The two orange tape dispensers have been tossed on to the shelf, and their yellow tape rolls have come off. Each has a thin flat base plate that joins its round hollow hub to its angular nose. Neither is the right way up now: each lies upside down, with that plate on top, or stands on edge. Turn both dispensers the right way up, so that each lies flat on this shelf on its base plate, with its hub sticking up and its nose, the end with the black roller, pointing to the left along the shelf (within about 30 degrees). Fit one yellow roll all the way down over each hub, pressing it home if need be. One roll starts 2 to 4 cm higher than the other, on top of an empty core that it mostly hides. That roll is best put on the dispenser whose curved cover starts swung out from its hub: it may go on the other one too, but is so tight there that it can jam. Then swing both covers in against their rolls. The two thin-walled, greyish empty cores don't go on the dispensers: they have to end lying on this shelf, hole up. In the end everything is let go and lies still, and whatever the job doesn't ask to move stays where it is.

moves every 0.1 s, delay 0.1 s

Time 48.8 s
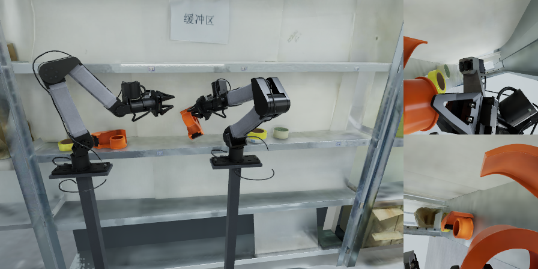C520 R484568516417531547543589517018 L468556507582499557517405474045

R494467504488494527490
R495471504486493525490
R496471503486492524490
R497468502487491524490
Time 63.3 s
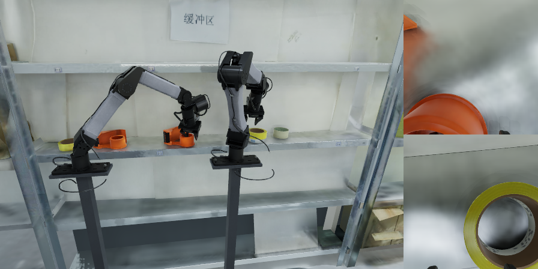C520 R563589529500590543600499503051 L488606520509591541596503471046

L504468496501501498506
L500463489500501498506
L492462479
L489454472500500498500
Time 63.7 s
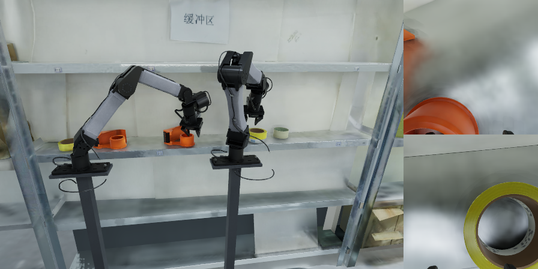C520 R563589529500590543600499503051 L489602521511590542596502471051

L489448466500500496500
L486450463500500496500
L481458464
L477465465499498499500
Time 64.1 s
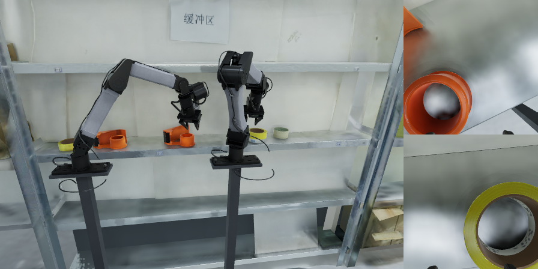C520 R563589529500590543600499503051 L489590513516589542595497470051

L470464460498498499500
L465458455498498498500
L456452452498498497500
L450450452498498496500
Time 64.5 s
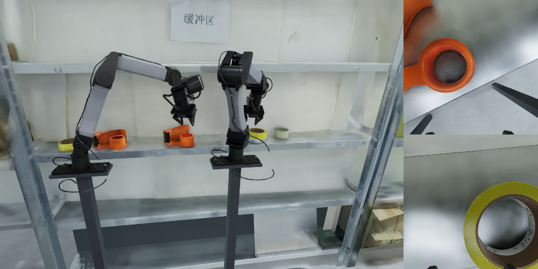C520 R563589529500590543600499503051 L483581502518589541595495470051

L447460459498497497500
L448471466497496499500
L450481471496496500500
L461490478496497502500
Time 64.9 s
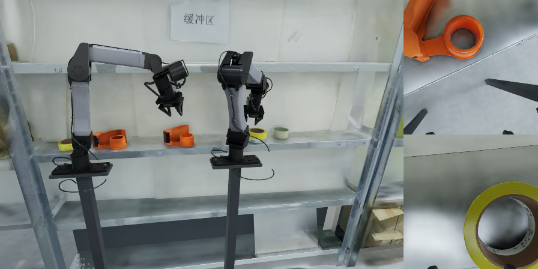C520 R563589529500590543600499503051 L470567491524588541595488471051

L459492479495498501500
L456492478495498500500
L449492476494497500500
L458491480495498499500
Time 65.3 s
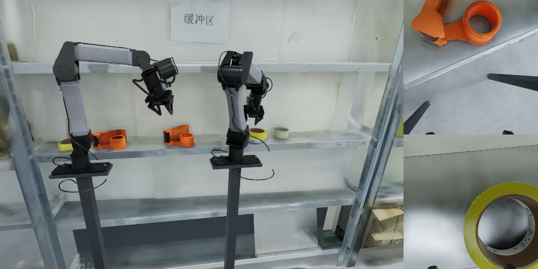C520 R563589529500590543600499503051 L460565486523589540596487474051

L458495483494497499500
L454502484493497501500
L447505483492496501500
L456502486494497501500
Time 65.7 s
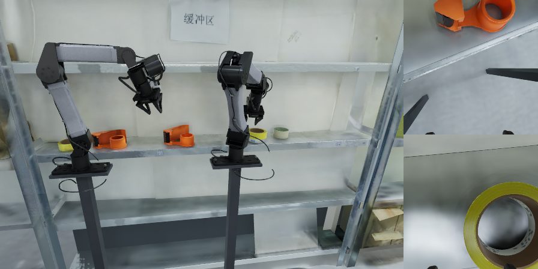C520 R563589529500590543600499503051 L449563482525589537596483476051

L456504486494497500500
L455510487493497501500
L447515486492496502500
L458511487493498502500
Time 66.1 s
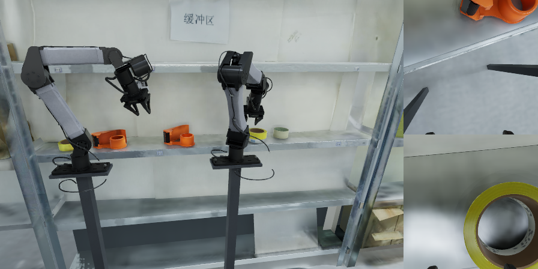C520 R563589529500590543600499503051 L435565480525591534597480483051

L460512487494499502500
L459517488494500503500
L452523487493499504500
L462517487494501503500
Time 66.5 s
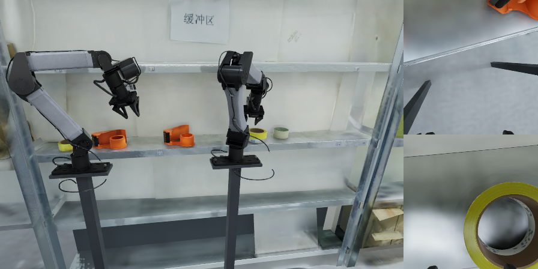C520 R563589529500590543600499503051 L425568479523591533597480488051

L464517488495501503500
L463520490496501504500
L456525491496500505500
L466519490497502504500
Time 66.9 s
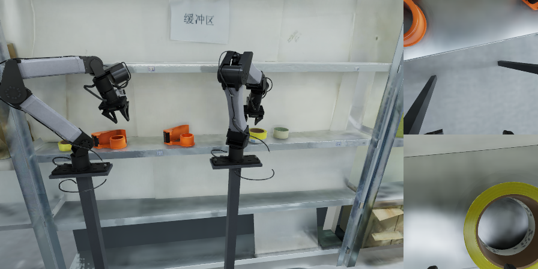C520 R563589529500590543600499503051 L414573479520593532598481494051

L467517490497502504500
L466518491498501505500
L460521492498499506500
L458519490499498506500
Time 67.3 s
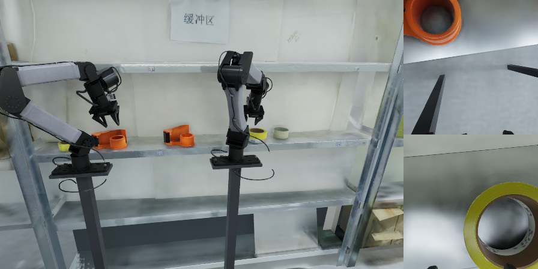C520 R563589529500590543600499503051 L402577480514593534599485501051

L458517490499498506500
L467514489499501505500
L468513488499501506500
L468512488499500506500
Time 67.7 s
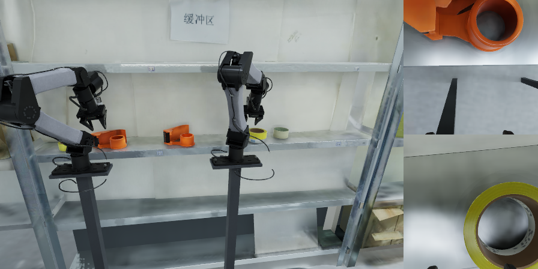C520 R563589529500590543600499503051 L387581480504593537599491513051

L476510489499500504500
L475508490500500504500
L473507492501500504500
L478505494501499504500
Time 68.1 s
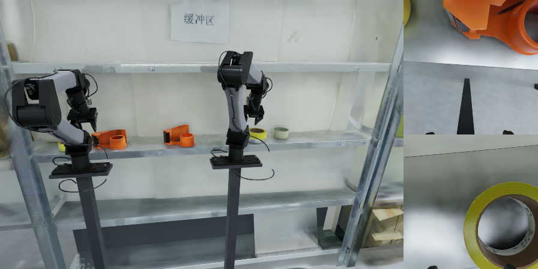C520 R563589529500590543600499503051 L374584477493593535597498526051

L477503500503501504500
L475501507504502504500
L467502508504498504500
L469505518504501503500
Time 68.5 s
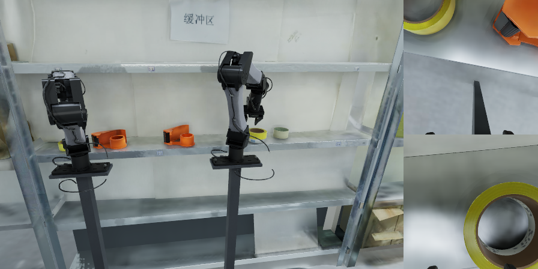C520 R563589529500590543600499503051 L365584475485593535594502534051

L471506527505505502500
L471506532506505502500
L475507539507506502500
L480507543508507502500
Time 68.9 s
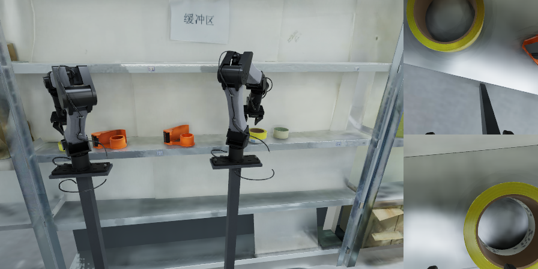C520 R563589529500590543600499503051 L354587481484593533593504536051

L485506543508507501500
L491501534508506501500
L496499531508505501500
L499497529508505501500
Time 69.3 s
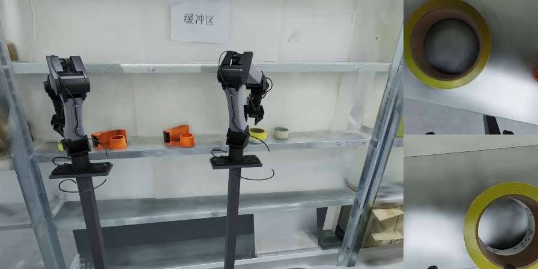C520 R563589529500590543600499503051 L349592490485593534594503533051

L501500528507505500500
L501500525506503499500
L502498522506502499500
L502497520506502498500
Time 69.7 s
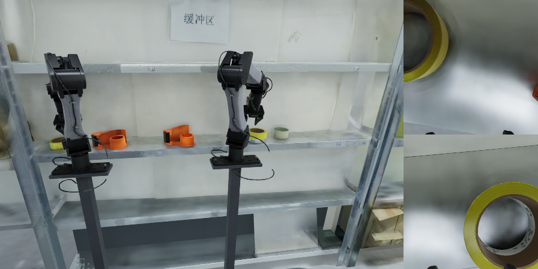C520 R563589529500590543600499503051 L348594495486592536596503529051

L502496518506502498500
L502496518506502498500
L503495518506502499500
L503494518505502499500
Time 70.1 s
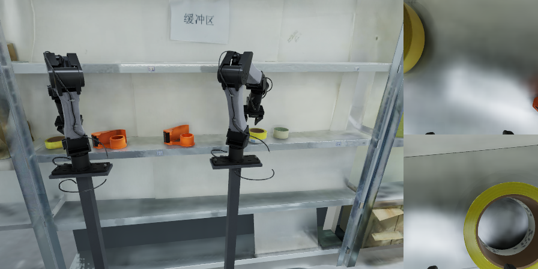C520 R563589529500590543600499503051 L348596498487592537596503528051

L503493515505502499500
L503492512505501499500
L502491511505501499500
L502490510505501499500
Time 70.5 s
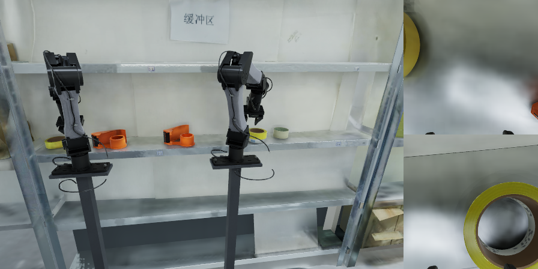C520 R563589529500590543600499503051 L348597500487592537596502527051

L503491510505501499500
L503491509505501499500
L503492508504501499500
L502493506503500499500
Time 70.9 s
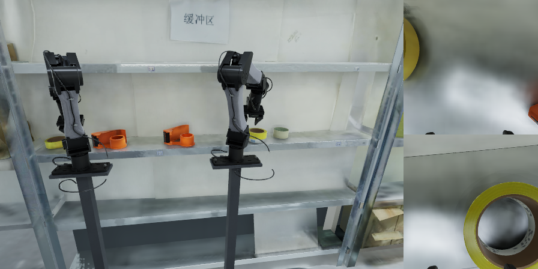C520 R563589529500590543600499503051 L348596501488591539596501527051

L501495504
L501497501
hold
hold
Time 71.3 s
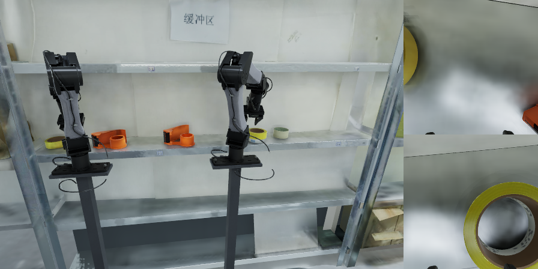C520 R563589529500590543600499503051 L348595502489591541596500527051

hold
R500507504 L491502502499506503539
R500514509 L482505505498512506539
R501518511 L474508509496517509520
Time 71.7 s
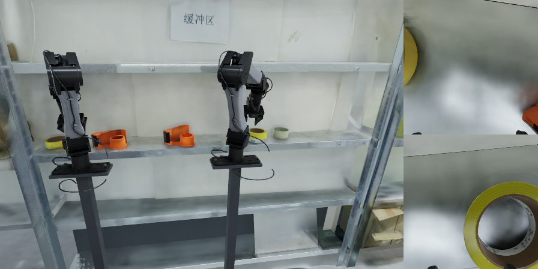C520 R563590529499591542600499503051 L348594503489590541597501525079

R501519511 L469512510495520510500
R500520508 L469512510495522511500
R499521507 L469511509495523511500
R499521507 L477514509497518509500
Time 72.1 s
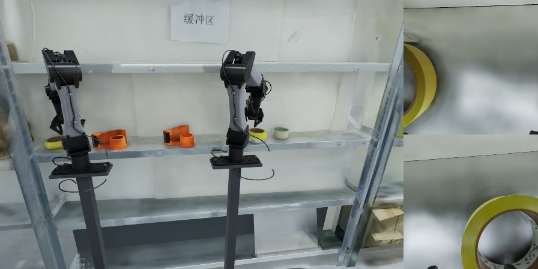C520 R563594533499591542600499504051 L340597506488591539599509509089

R500520507 L486518508497513506500
R500520507 L493516504498508503500
R500520507 L496513501498505501500
R499516504 L497514500498503501500
